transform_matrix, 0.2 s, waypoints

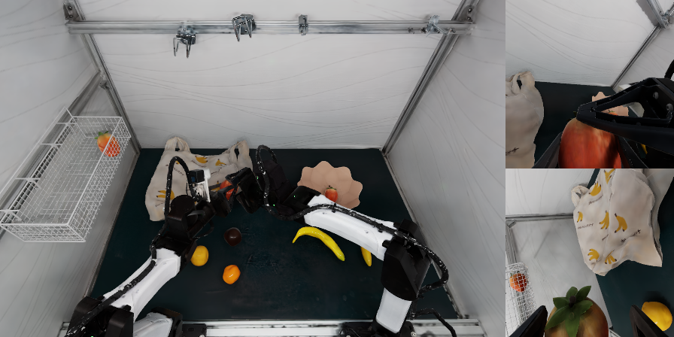R 358 119 245, 55 68 -49, -31 -38 -87, 77. L 350 137 259, 81 -58 -6, -49 -74 46, 46. Camera -128 74 902, 65 -1 -76, -1 -100 1
right matrix: 0.778 -0.306 0.548 0.358 -0.628 -0.378 0.680 0.119 -0.001 -0.873 -0.487 0.245; gripper: 0.077
left matrix: 0.315 -0.492 0.812 0.350 0.343 -0.739 -0.580 0.137 0.885 0.461 -0.064 0.259; gripper: 0.046

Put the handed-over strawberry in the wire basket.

right matrix: 0.802 -0.316 0.507 0.372 -0.596 -0.492 0.635 0.062 0.048 -0.811 -0.583 0.239
left matrix: 0.367 -0.284 0.886 0.316 0.342 -0.845 -0.412 0.191 0.865 0.454 -0.213 0.253; gripper: 0.039
